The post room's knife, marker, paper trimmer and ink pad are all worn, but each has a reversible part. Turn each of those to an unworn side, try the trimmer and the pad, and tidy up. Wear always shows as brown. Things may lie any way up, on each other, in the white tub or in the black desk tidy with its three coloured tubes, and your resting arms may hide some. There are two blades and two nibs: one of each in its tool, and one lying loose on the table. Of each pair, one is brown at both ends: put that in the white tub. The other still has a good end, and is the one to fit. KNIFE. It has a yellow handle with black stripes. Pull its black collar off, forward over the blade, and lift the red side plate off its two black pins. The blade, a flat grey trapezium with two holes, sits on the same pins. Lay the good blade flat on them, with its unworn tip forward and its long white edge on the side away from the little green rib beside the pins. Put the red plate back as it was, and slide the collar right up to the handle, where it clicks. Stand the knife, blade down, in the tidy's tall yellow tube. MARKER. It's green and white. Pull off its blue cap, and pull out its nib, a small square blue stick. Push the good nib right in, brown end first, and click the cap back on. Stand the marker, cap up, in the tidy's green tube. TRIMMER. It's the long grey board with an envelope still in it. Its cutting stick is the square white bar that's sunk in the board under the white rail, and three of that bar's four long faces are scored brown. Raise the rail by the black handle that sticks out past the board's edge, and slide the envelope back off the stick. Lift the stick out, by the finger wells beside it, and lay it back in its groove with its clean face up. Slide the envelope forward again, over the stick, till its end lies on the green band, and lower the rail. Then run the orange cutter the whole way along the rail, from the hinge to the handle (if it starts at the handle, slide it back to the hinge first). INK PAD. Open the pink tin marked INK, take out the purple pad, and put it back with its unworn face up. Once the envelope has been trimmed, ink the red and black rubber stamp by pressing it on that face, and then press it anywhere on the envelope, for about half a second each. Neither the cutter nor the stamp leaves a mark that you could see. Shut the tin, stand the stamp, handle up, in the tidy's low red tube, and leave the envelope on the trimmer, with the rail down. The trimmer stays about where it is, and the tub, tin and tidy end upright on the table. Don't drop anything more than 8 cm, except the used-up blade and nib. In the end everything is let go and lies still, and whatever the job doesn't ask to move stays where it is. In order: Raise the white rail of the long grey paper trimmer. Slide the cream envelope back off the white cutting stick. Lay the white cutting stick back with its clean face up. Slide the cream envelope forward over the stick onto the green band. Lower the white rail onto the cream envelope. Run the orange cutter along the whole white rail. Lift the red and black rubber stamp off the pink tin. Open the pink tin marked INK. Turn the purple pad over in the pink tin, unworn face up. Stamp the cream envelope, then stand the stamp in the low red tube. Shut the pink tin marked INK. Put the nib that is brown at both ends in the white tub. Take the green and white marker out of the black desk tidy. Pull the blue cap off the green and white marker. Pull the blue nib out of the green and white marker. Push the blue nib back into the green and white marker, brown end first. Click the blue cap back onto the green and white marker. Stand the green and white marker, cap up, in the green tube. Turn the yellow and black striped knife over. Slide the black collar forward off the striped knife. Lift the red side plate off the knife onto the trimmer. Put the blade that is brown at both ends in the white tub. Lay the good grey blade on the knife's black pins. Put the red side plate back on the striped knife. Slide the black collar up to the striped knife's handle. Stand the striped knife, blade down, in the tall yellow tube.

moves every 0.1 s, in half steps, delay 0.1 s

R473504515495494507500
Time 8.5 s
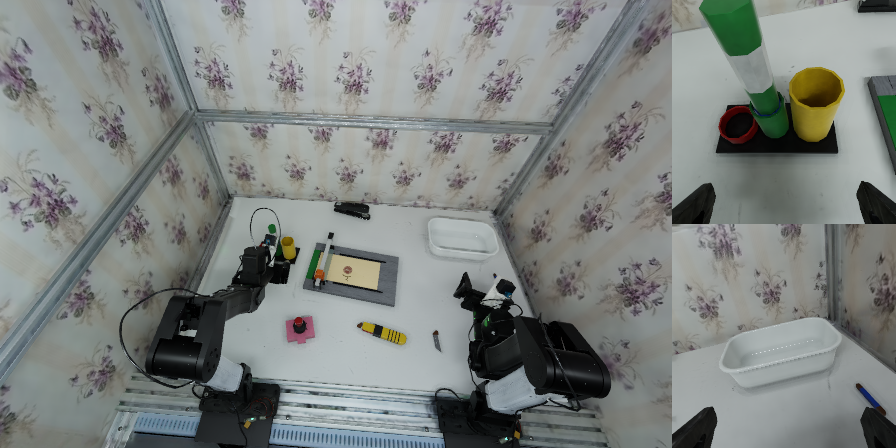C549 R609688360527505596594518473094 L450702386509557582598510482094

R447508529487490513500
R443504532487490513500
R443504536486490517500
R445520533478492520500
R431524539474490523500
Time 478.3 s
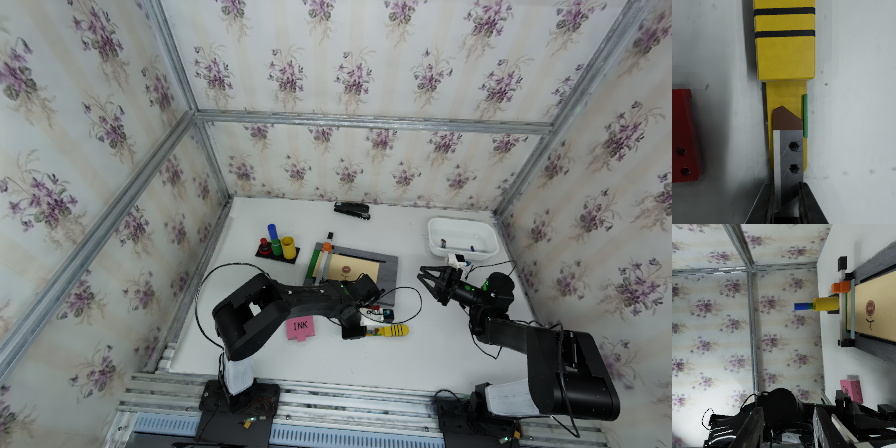C549 R559674357415503552500600494032 L521719333533594499500499400018

L496504498
L496504498
L496504500
L496504500
L496502498
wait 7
L496502500500500502515
L496502498500500502515
L498500498500500500509
hold
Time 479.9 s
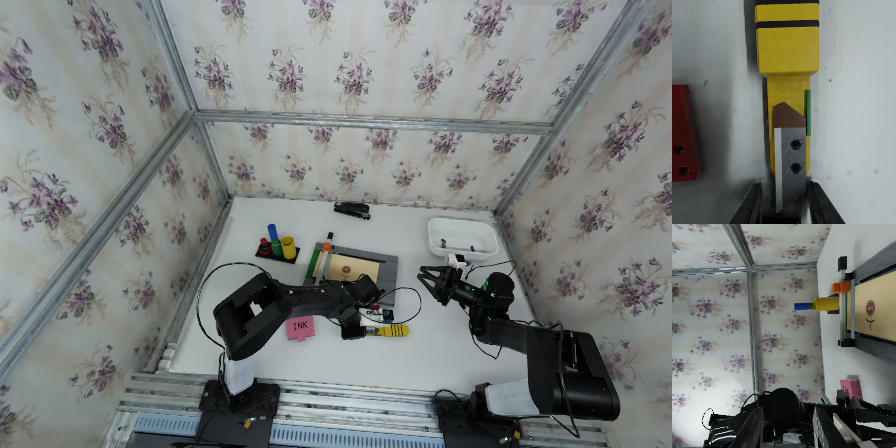C549 R559674357415503552500600494032 L520720333532595499500499400032

L502498498
L506496499
L504478500
L502460500
L496434500
L496406504
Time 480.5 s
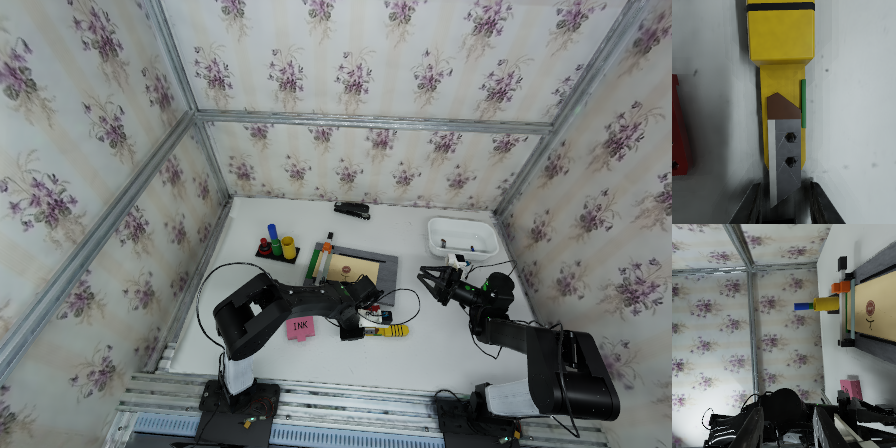C549 R559674357415503552500600494032 L518720332530595498500498400032

L503414508503502494500
L505440508501502494500
L500470504
L498484502
L504482504
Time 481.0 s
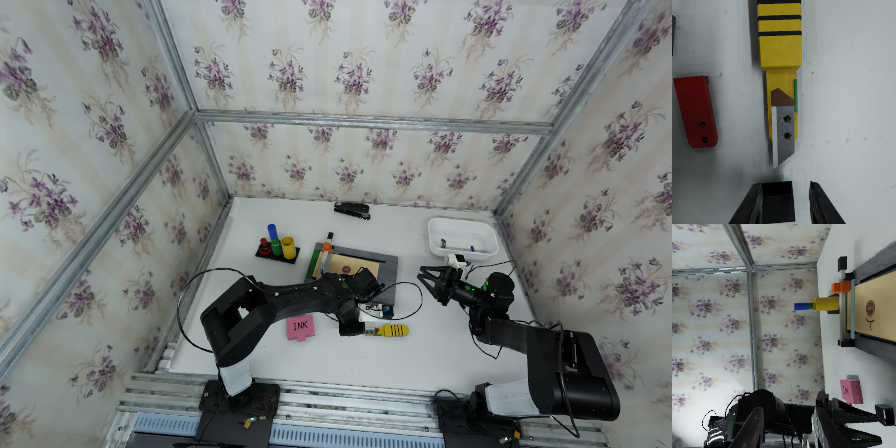C549 R559674357415503552500600494032 L518711332530595498500498400032

L509480505501500494500
L511480507501500494500
L511482505501500494500
L506486503
L504492502
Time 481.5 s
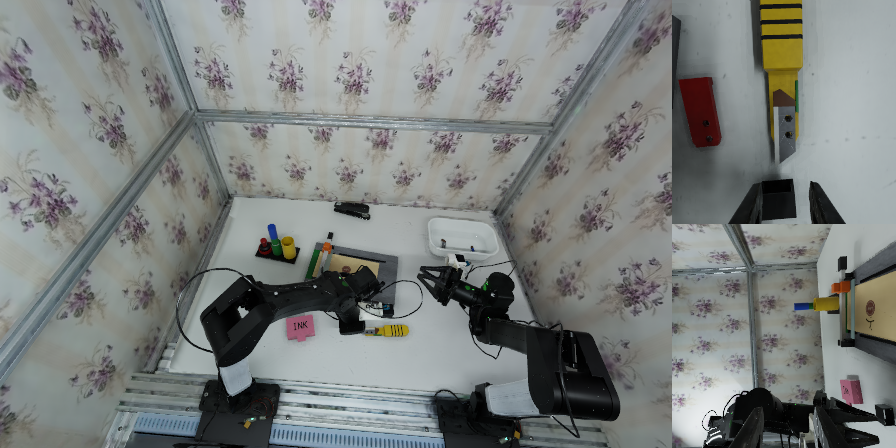C549 R559674357415503552500600494032 L518710332531595498500498400032

L502496500
hold
hold
L508500521503496490505
L514500545504494482505
L520500560505490473500
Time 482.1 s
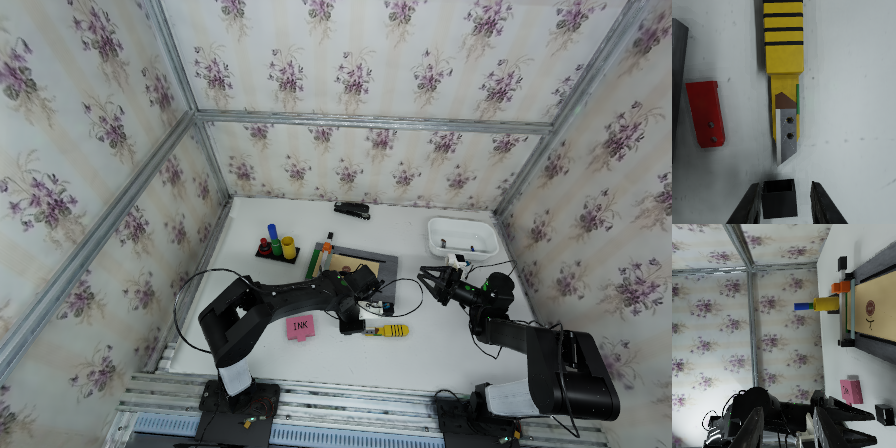C549 R559674357415503552500600494032 L519709334533594499501498400035

L522506558504492474500
L522512544502494476500
L519516528500498482500
L514524521499498488500
L512528517499498490500
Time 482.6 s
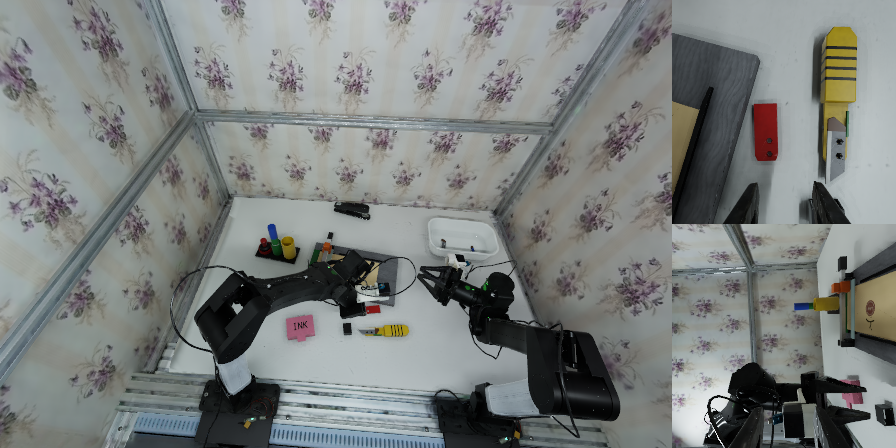C549 R559674357415503552500600494032 L522705345548588505507501400036

L507532515497498492500
L505532516497498494500
L505532516497498494500
L505530514497498494500
L505530512497498494500
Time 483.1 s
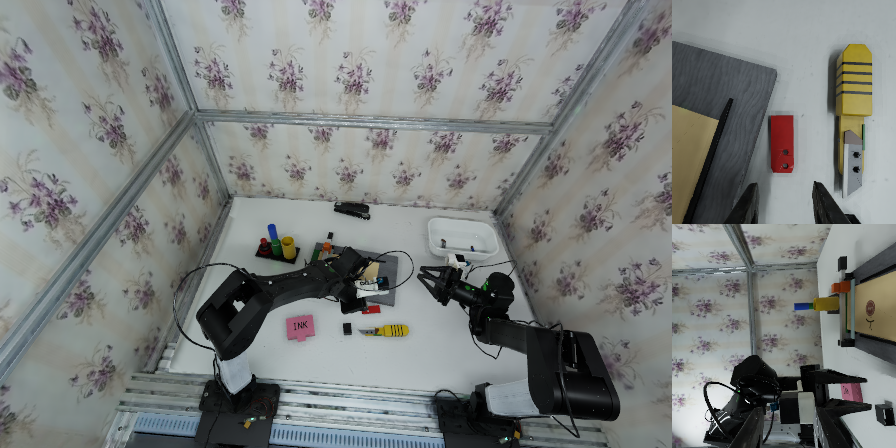C549 R559674357415503552500600494032 L524705349554584507509502400036

L503532506
L500534500
L500534496
L498534496494500503500
L497534494494500505500
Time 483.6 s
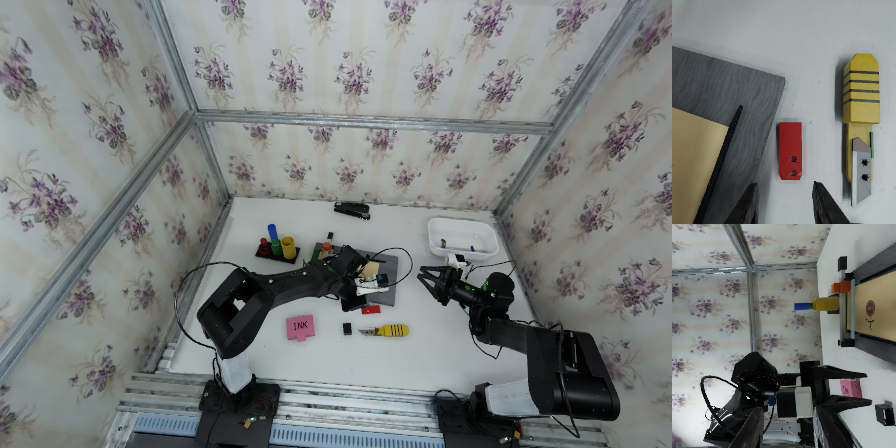C549 R559674357415503552500600494032 L525705351556582508510503400036

L495534494494500505500
L495528494
L498516496
L502504500
hold
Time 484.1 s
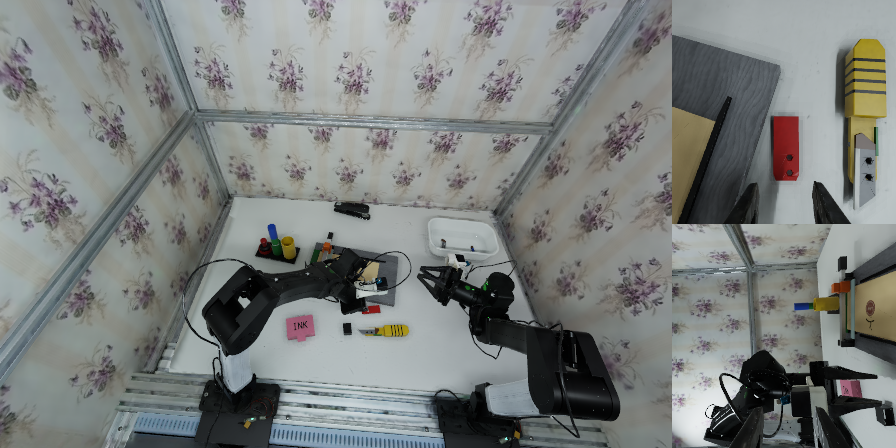C549 R559674357415503552500600494032 L524709350555584505510500400036

hold
hold
hold
L508524499
L516546500
L520560500
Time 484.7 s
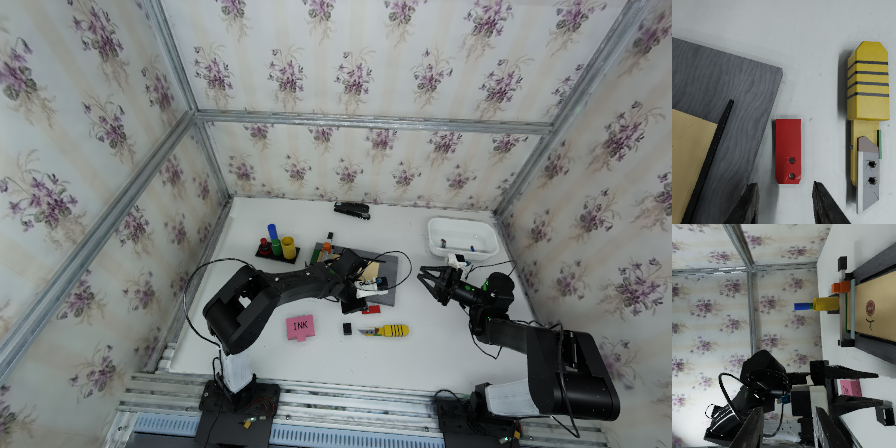C549 R559674357415503552500600494032 L525710350555583506510501400036

L518558500
L516538502
L515524507506498495500
L511510507506498495500
L506506503
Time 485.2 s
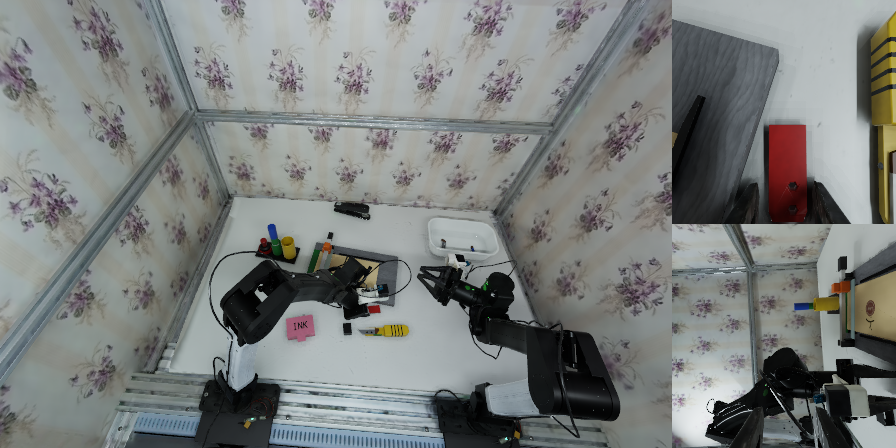C549 R559674357415503552500600494032 L527720350555583505509500400036

L502506500
L500506498
L500504498
L500504498
L498506498498498502495
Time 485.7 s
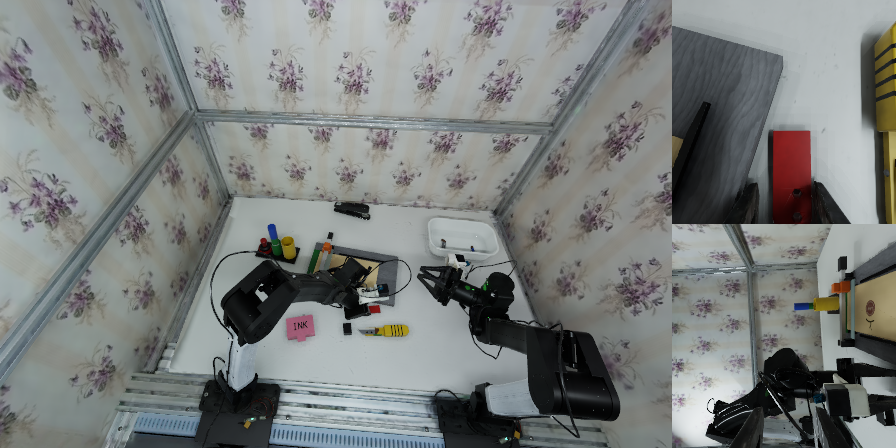C549 R559674357415503552500600494032 L527720351556583506509501400036

L498506498498498504495
L498504498498498504495
L496504498498498504495
L496504496498500504495
L496504496498500502495
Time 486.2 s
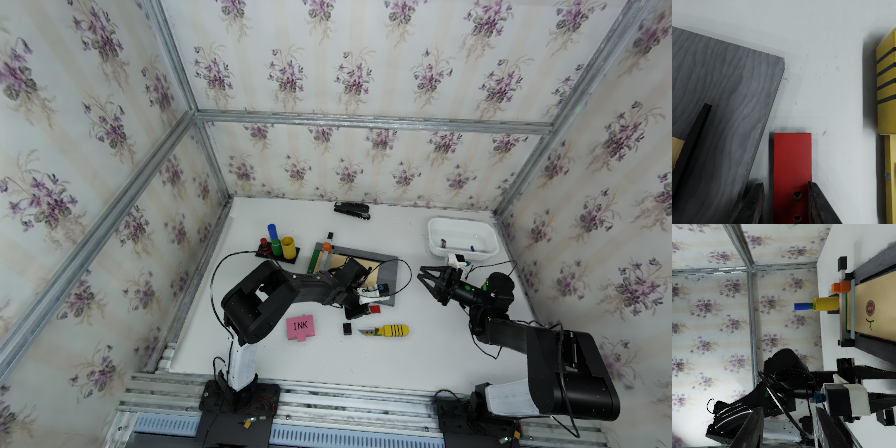C549 R559674357415503552500600494032 L528720351556582507510501401028

L496504496498500502495
L496504496498500502495
L496504498498500502495
L496504498498500502495
L496504496498500502495
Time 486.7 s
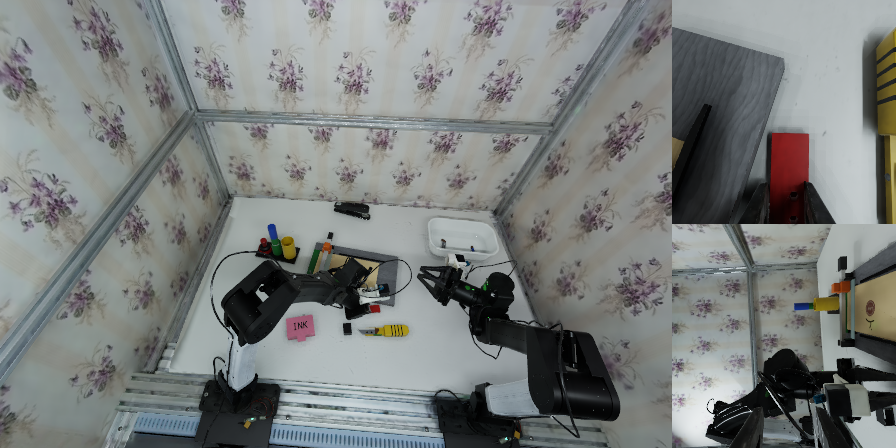C549 R559674357415503552500600494032 L528720351556582507510501401024

L496496496498500502508
L496488496
L496480496
L496472498
L498458498
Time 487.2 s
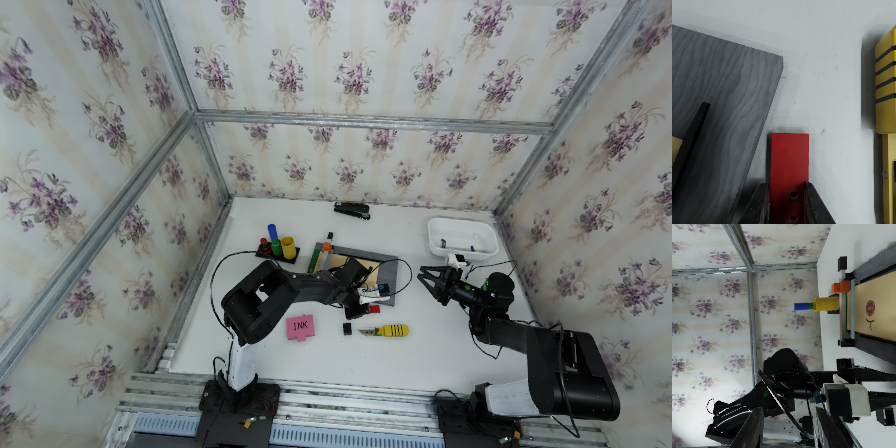C549 R559674357415503552500600494032 L527720351555583506510500401024

L500442500
L502444502
L509446509507500493500
L518448516511500489500
L522448520513500487500
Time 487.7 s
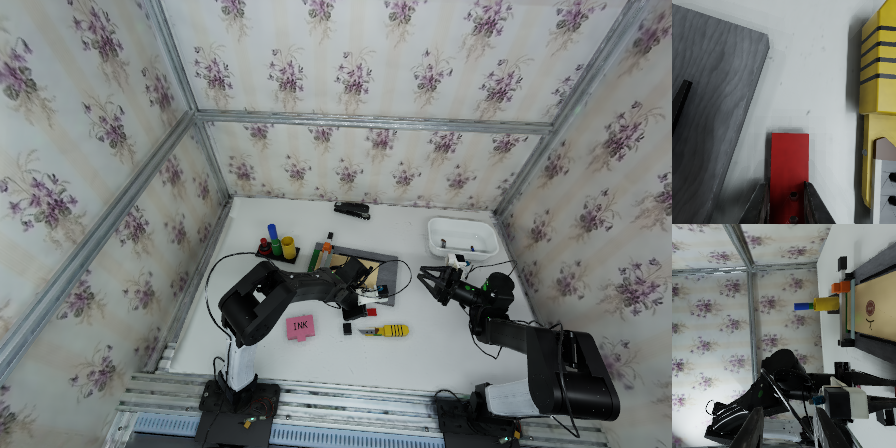C549 R559674357415503552500600494032 L524720348550587501510495401024

L522448520513500485500
L522448520513500485500
L522452520513500485500
L518466516509500489500
L513484513505500493500
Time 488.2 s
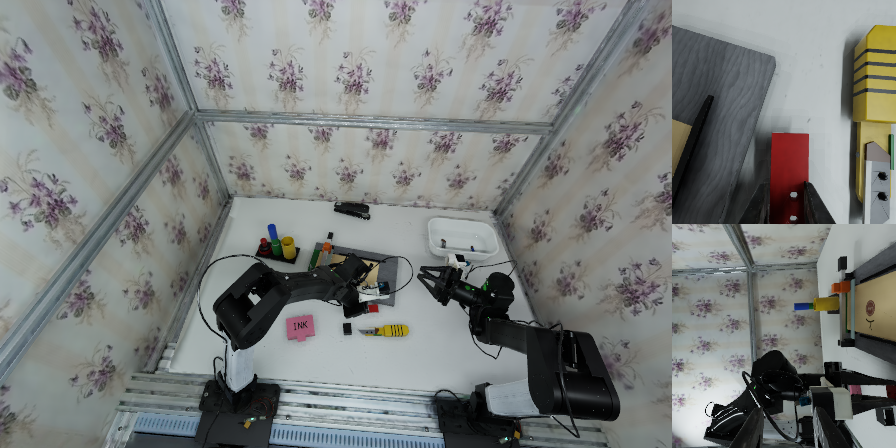C549 R559674357415503552500600494032 L526714349553585505510499401024

L507496505
L502502502
hold
hold
L500504500
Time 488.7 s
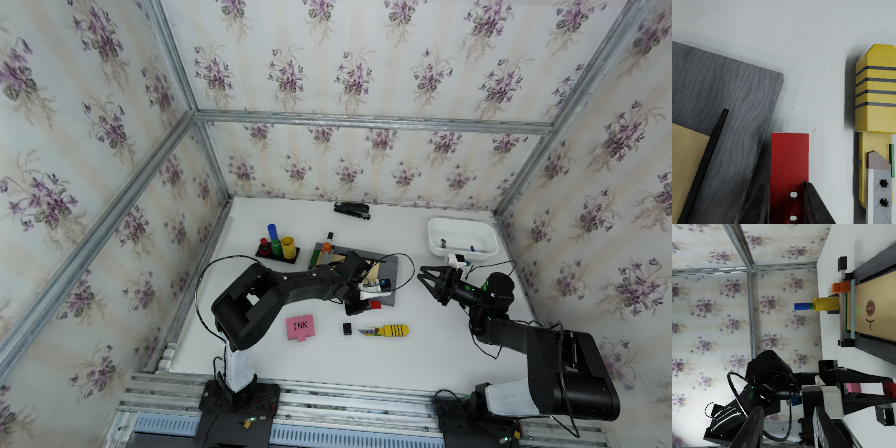C549 R559674357415503552500600494032 L527713351555583506510501401024

L500504498
L500504498
L500504498
L498504498
L500504498
L500504498
L499484490
L498464484498502502500
L500474460498504504500
L501484444500506504500
L498500438500506504500
L489518443499504508500
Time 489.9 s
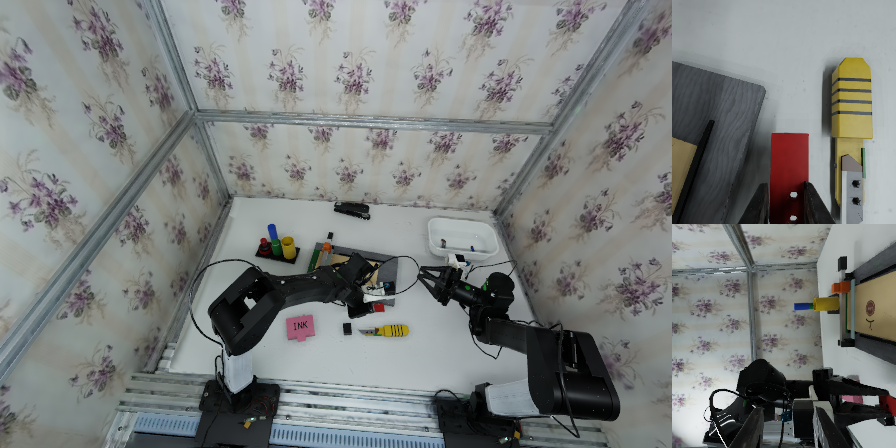C549 R559674357415503552500600494032 L529710345555583504507500400024

L485516469501500506500
L490508479502498504500
L493504485
L492504481504500502500
L494504478
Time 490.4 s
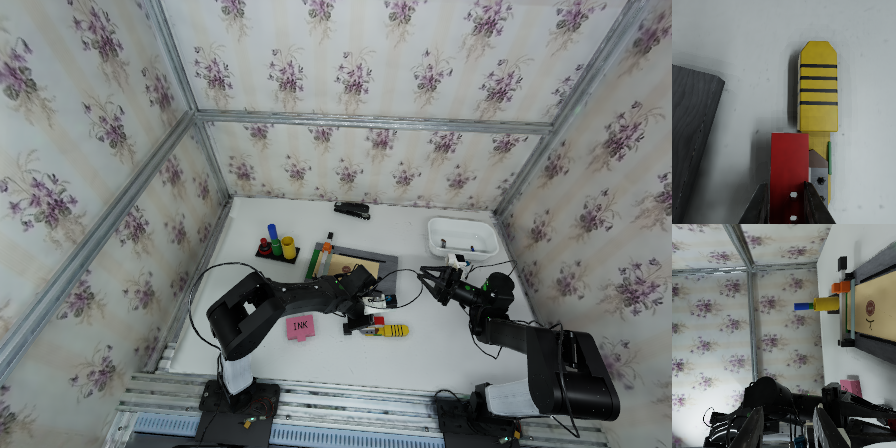C549 R559674357415503552500600494032 L529713338552585501505499400024

L492504483
L493502485504500502500
L493502485
L495500486
L493500491
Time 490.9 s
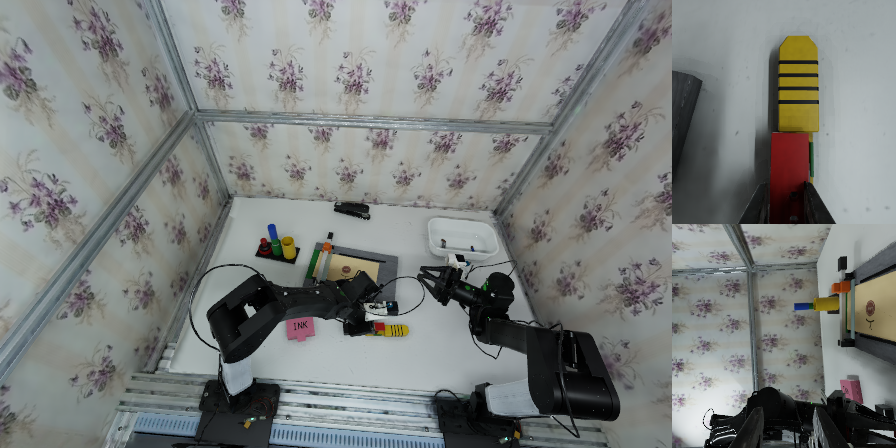C549 R559674357415503552500600494032 L529714334551586501503499400024

L492498497
L490496499
L490496499
L490496499
L494498499
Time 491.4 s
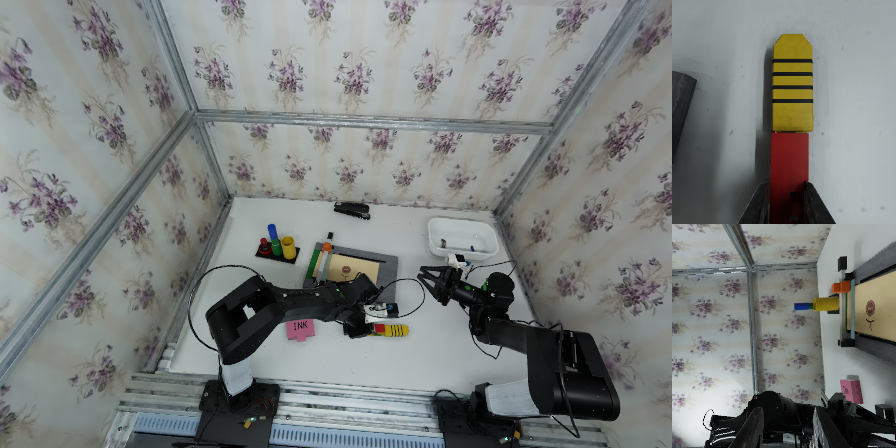C549 R559674357415503552500600494032 L528715334551586501503500400024

hold
hold
hold
hold
hold
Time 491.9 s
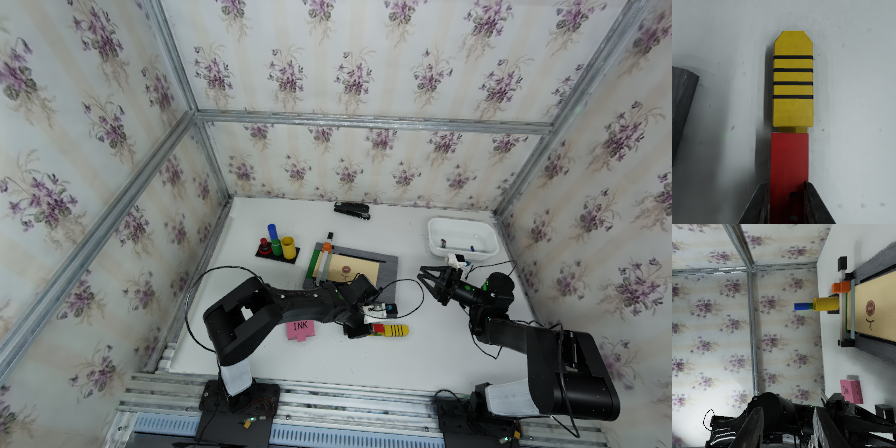C549 R559674357415503552500600494032 L528714334551586503504501400024

hold
L500504498
L500510496
L504512496
L508510497498502502500
L508508501
L506508503
L506508503
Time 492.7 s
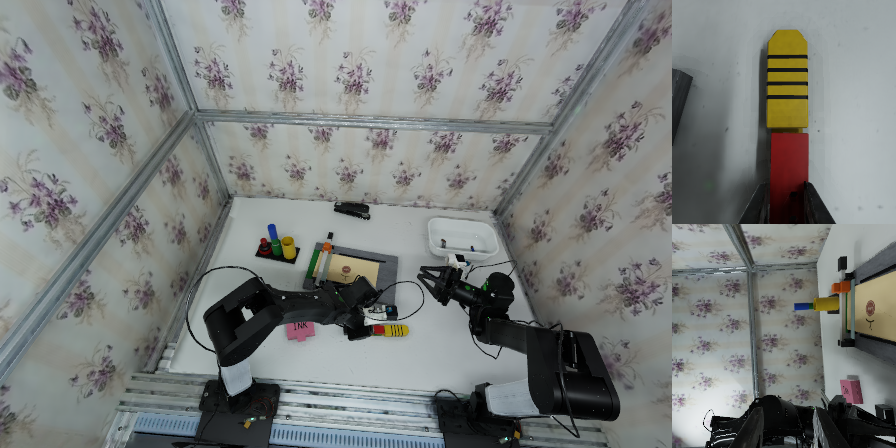C549 R559674357415503552500600495032 L528715333551586502503501400024

L506508503
L506508503
L506508503
L504508504
L500508500
L498506498
L496506496
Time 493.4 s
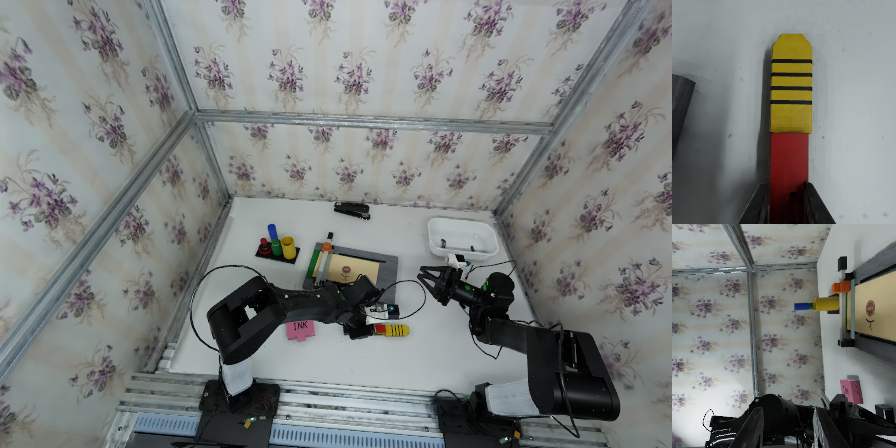C549 R559674357415503552500600495032 L529715333551586502503501400024

L496506496
L496506498
L496506496
L496504496
L498504496
hold
L502496502
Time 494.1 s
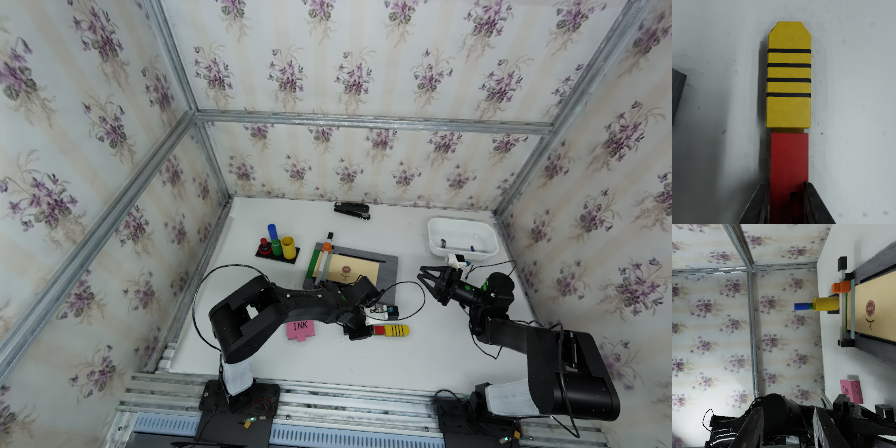C549 R559674357415503552500600495032 L529717333549587501503500400024

L502494502
L504492502
L508490503502500496500
L508490503
L508490503
L508492503
L508490503
L508490503
L508490503
L508492503
L508492503
L506492503
L506492503
L504494502
L502494502
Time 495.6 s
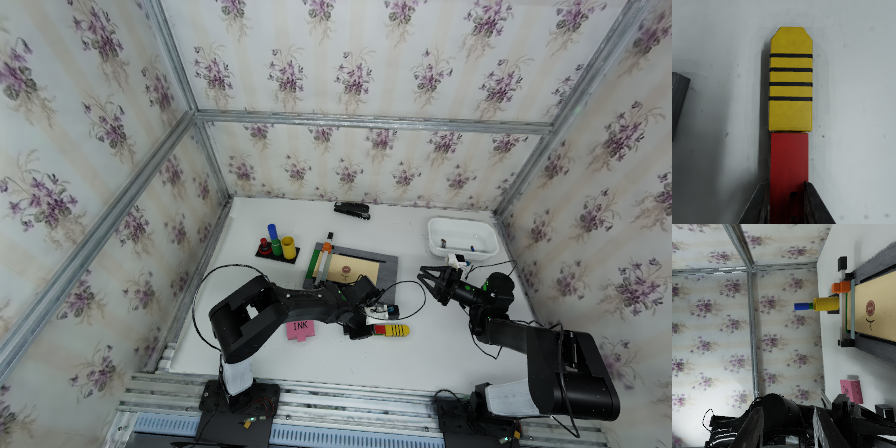C549 R559674357415503552500600495032 L529716333550586502503500400024

L500496500
hold
L500502500
L500508500498500502500
L500514500
L500520500496500504500
L498520498
L498520498
L496518498
L496518498
L496518498
L496518498
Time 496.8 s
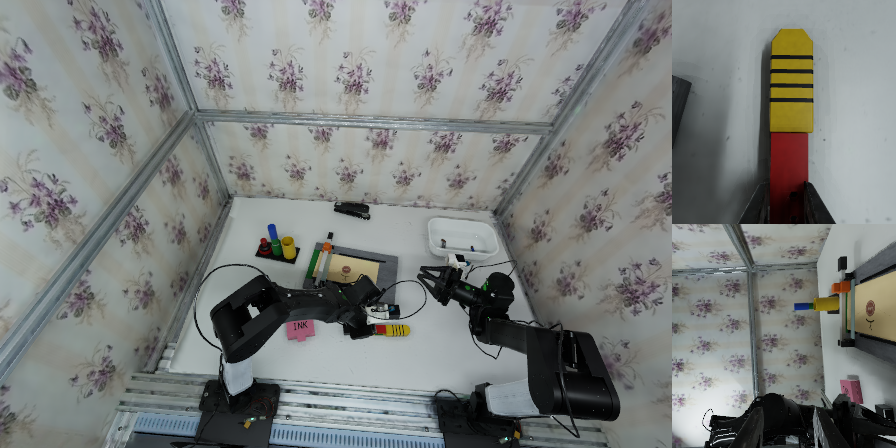C549 R559674357415503552500600495032 L530716333551586501503500400024

L496516498
L498508500
L498504500
L496504500
L496504498
L496504498
L496504498
L496504498
L496504498
L496504498
L496504498
L496504498
L496504498500500502514
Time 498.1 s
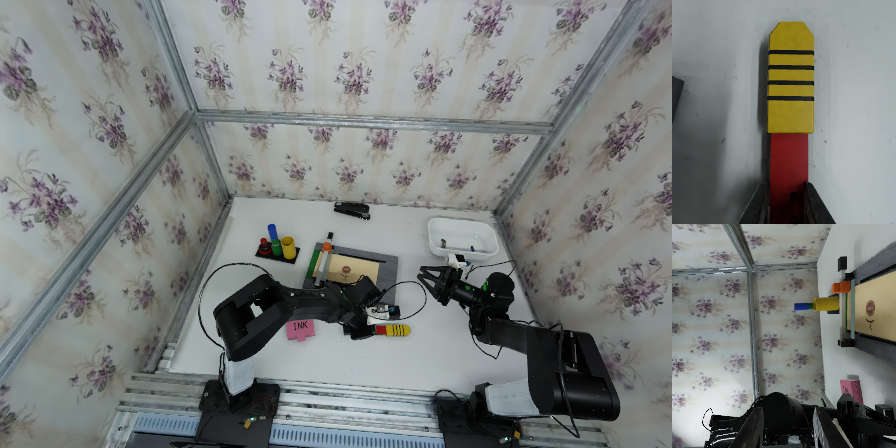C549 R559674357415503552500600495032 L530718333550587501503499400024

L496504500500500502514
L496502500500500502509
hold
L500496502
L502496502
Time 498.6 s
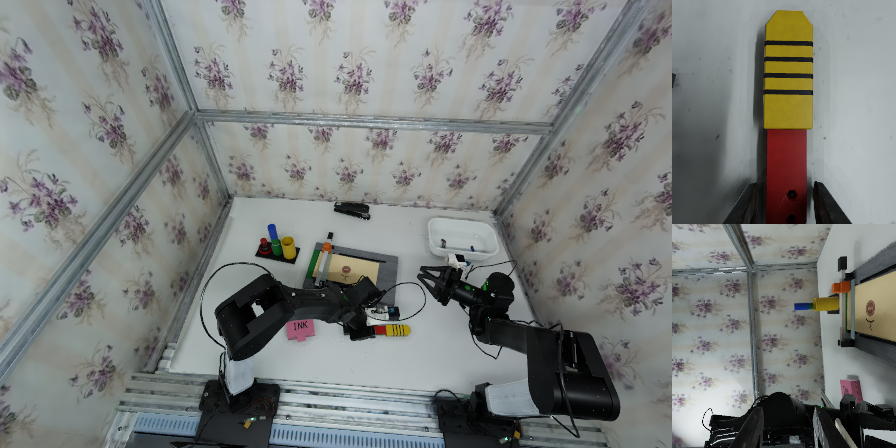C549 R559674357415503552500600495032 L529719333549587500503498400037

L500478502
L498460502
L490434503
L484408504504500496500
L488420503505500493500
L492448505504500496500
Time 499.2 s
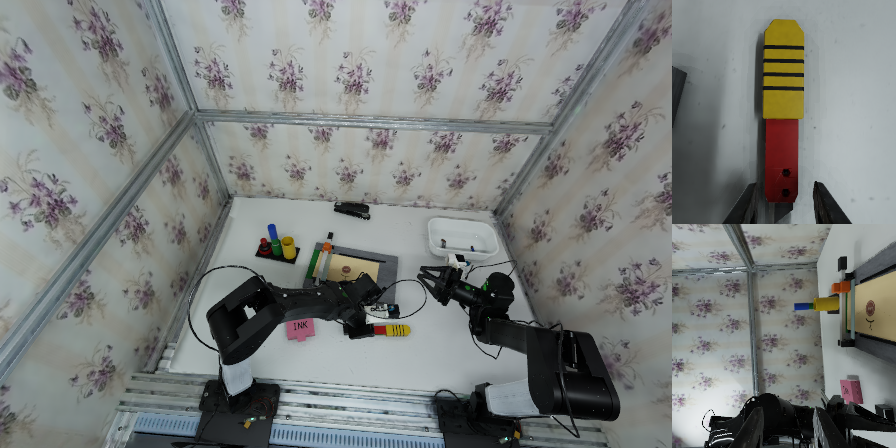C549 R559674357415503552500600495032 L528712332548588500503498400037

L494478503
L494490503
L499488506
L501486508
L503486508
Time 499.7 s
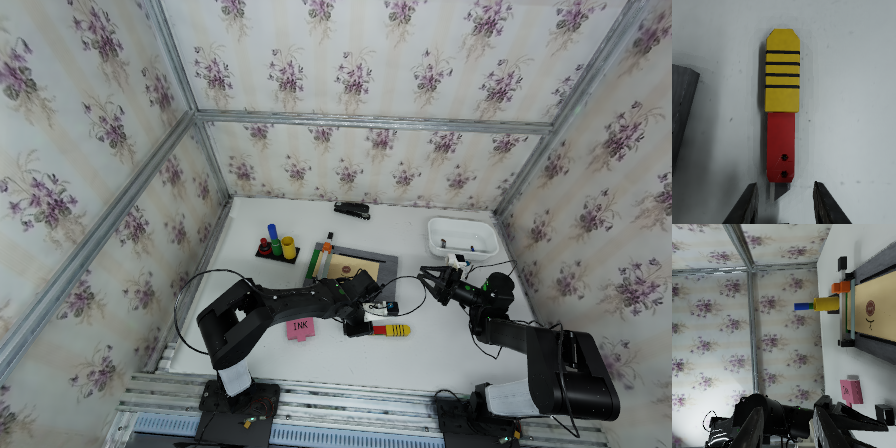C549 R559674357415503552500600495032 L526709332547588500503498400037

L505488506
L504490502
L502490502
L502492500
L502494500
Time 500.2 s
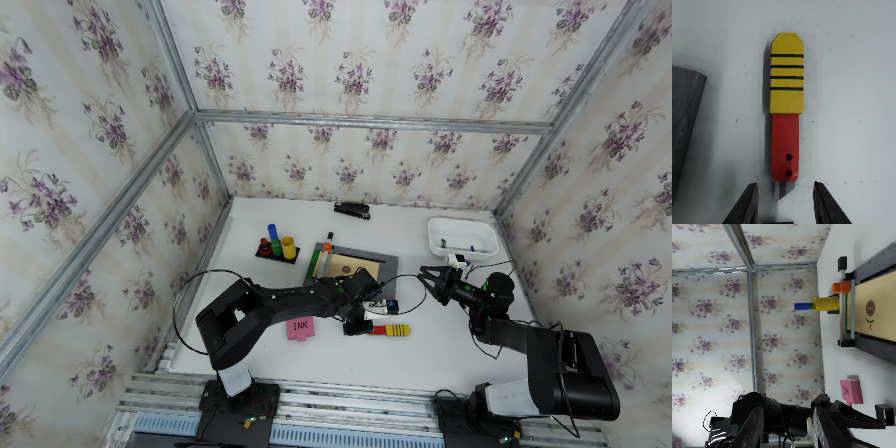C549 R559674357415503552500600495032 L527708333548588501503499400037

hold
hold
hold
R499510494509500487518 L476504502499504486512
R499520486520498476518 L450506505499508472512
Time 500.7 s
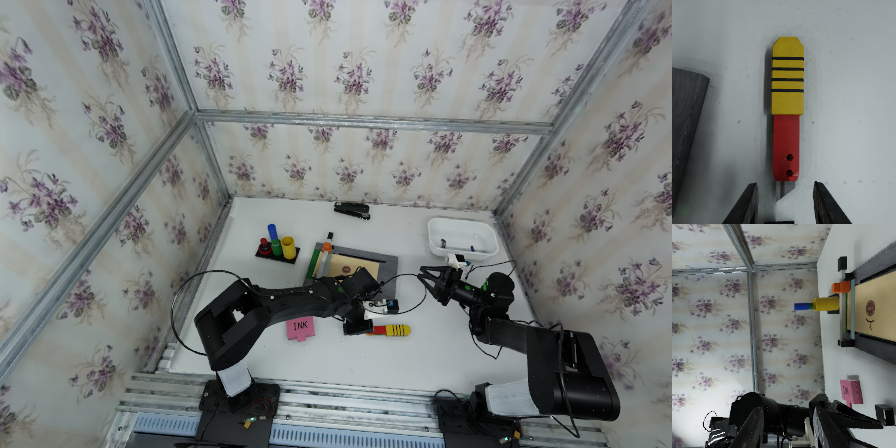C549 R559674357415503552500600495036 L527707333549587501503499400040

R496530480527496465510 L426510505500512460506
R496538478530496459500 L426510503502518454500
R496546476528494457500 L442504502503524447500
R496550476528492457500 L448500499505526445500
R498550478528490457500 L473494493506524457500
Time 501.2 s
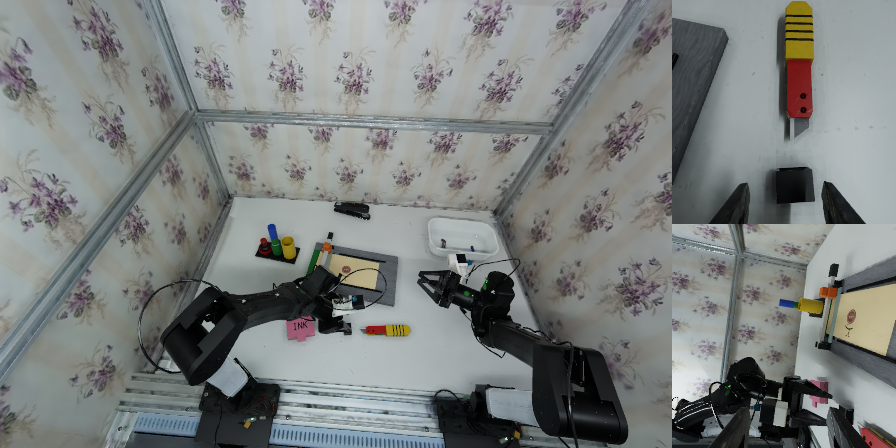C549 R558677354415511551520597513049 L509710337566575499502497400048

R498548478528488457500 L498490484505522471500
R496544478530486457500 L516486482506518481500
R496538478532484457500 L512494483503512488500
R494538476532480459500 L508500483499508492500
R494538474530478459500 L504504482498508496500
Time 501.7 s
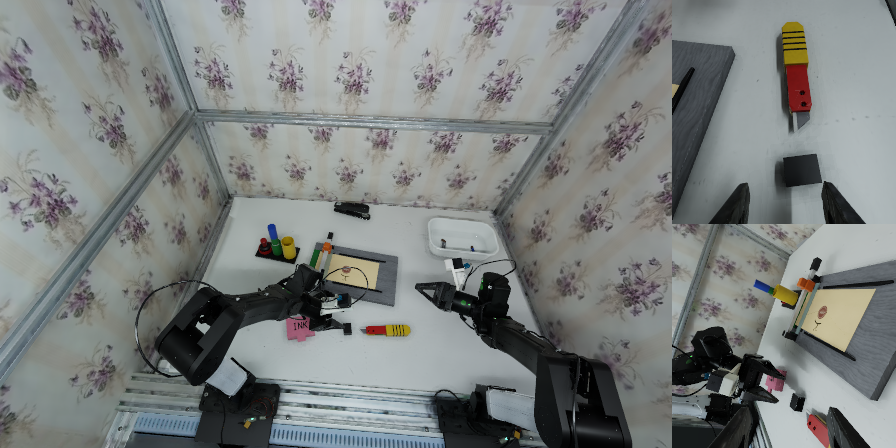C549 R559685350416523548542585532049 L507709338576565497495501400048

R491538473530474459500 L502506484498506498500
R491538471530472461500 L499506488
R491538469531468463500 L497506494
R491540469529468463500 L498504498
R491542469527466465500
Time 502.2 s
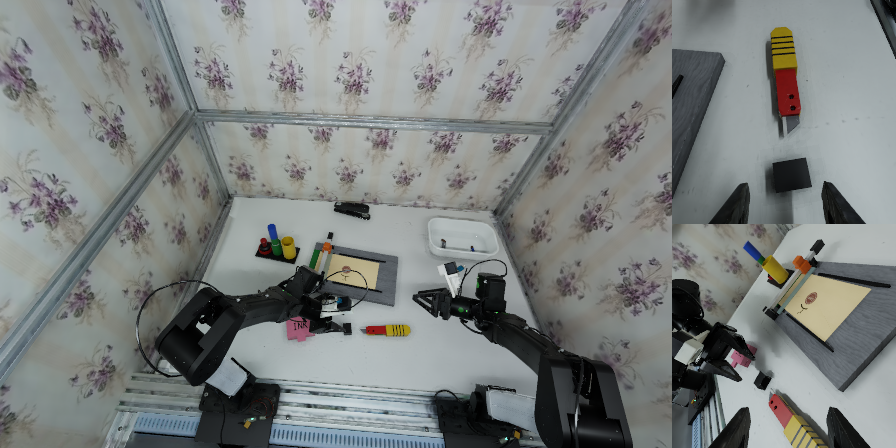C549 R558690347416534542553564555049 L507709335577564494492501400048

R489544467525464467500
R491546465523462470500
R491544465523460472500
R490542463524458474500
R490540463524458476500
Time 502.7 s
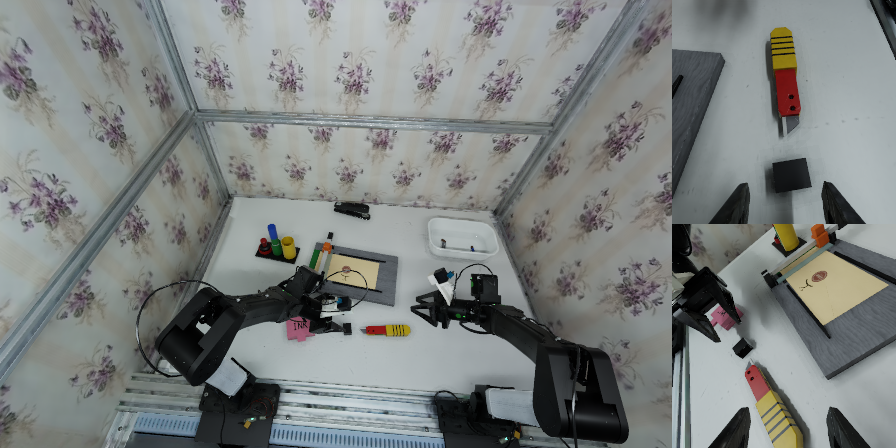C549 R558697343416544533551541576049 L507709335577564494492501400048

R490538461522456478500
R490538461522456480500
R490536461520454482500
R490536457521452484500
R490526463511464489500
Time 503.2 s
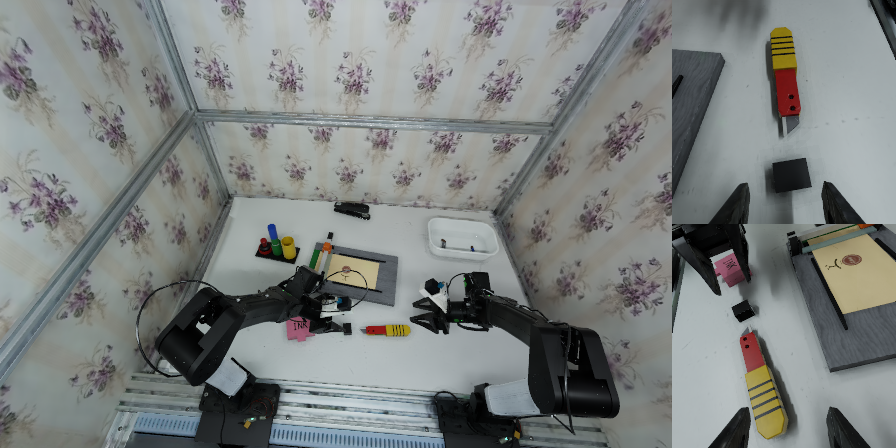C549 R557703340416551521534518592049 L507709335577564494492501400048

R490524463509466493500
R490522463508468495500
R491524465506470495500
R491516469500478498500
R491514469500478498500
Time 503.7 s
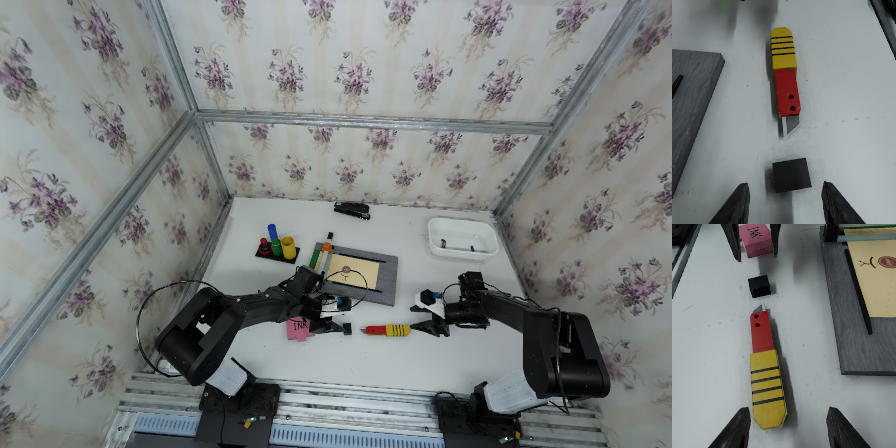C549 R556707337417554512517504599049 L507709335577564494492501400048

R493514469500476498500
R493518467500474498500
R493518465498476498500
R491512467494482501500
R491506471490488501500
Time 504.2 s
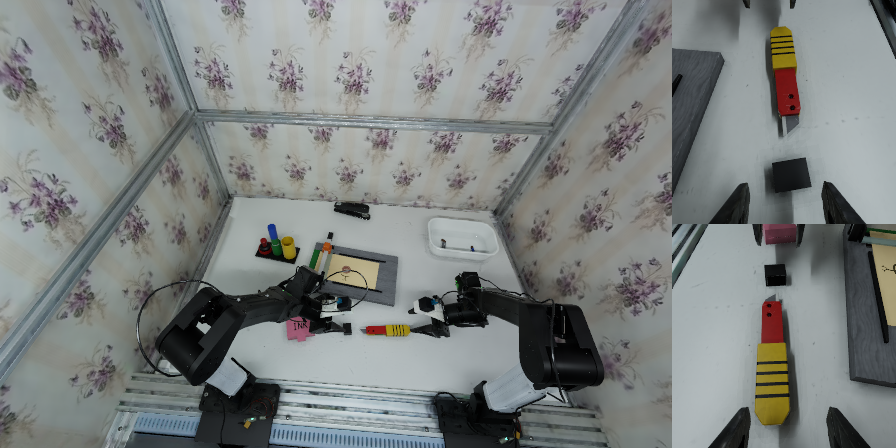C549 R556709336417556506504495600049 L507709335577564494492501400048

R494504474486492501500
R494504476484496502500
R494504474482496502500
R494504474482498504500
R494502478484498504500
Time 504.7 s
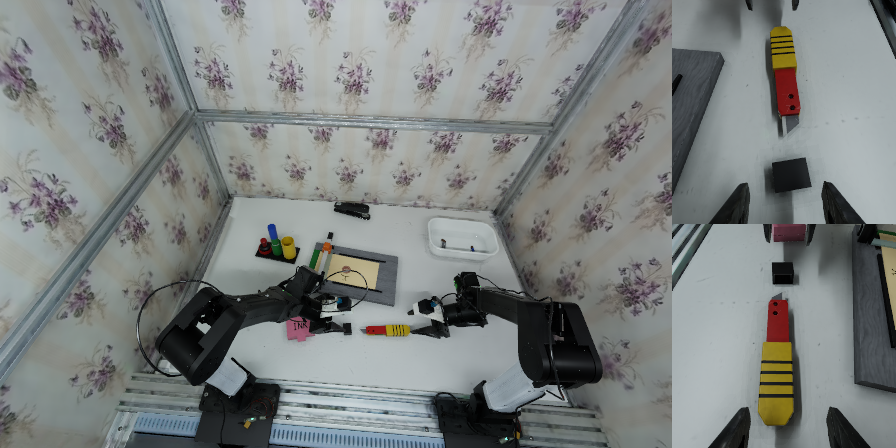C549 R556710335418557503500494600049 L507709335577564494492501400048

R496500484488500503500
R495498490494500503500
R498496496
R498496498
hold
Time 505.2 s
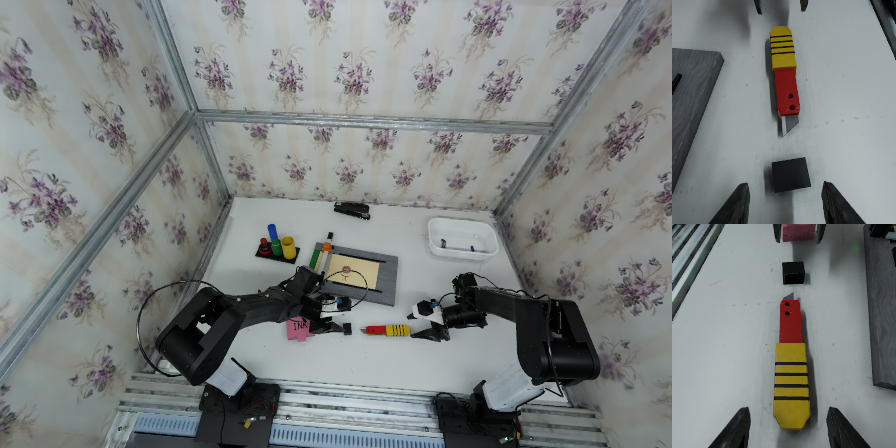C549 R556710332417556500500500600049 L507709335577564494492500400048

hold
hold
hold
R490512503
R484526504
R480534504
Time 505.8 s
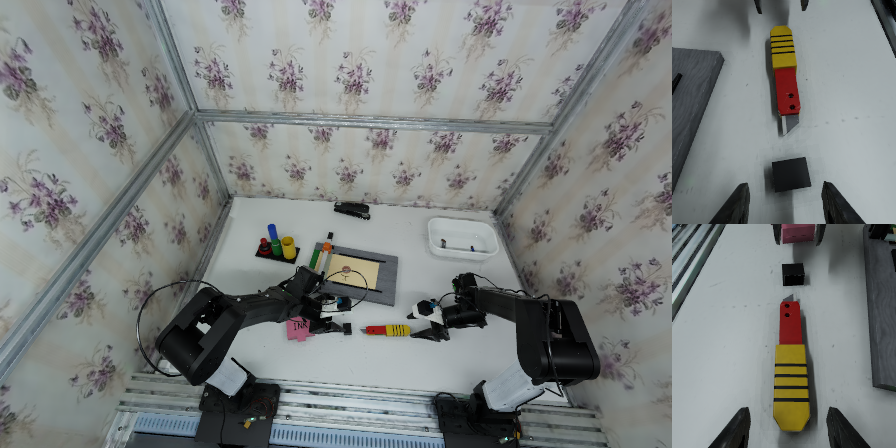C549 R555710333417556500499500600049 L507709335577564494492500400048

R486532503
R489526507
R491522507
R488524505
R488524503
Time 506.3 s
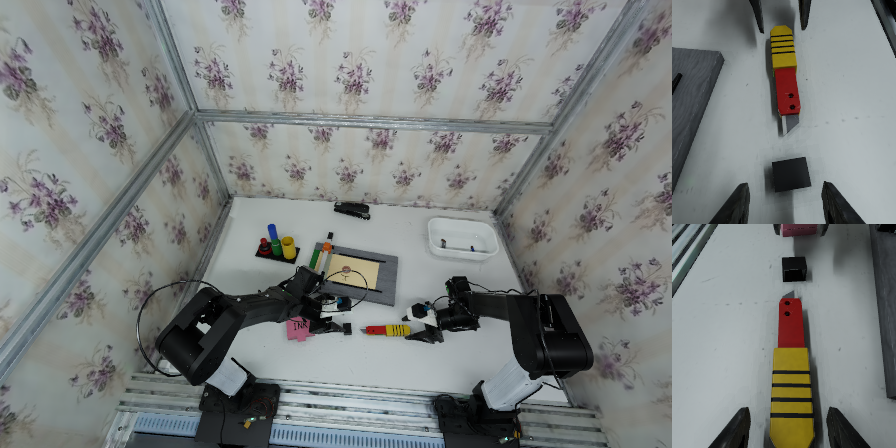C549 R552715333417556500499500600049 L507709335577564494492500400048

R490524503
R492524503
R494522503
R496516500
R498510500
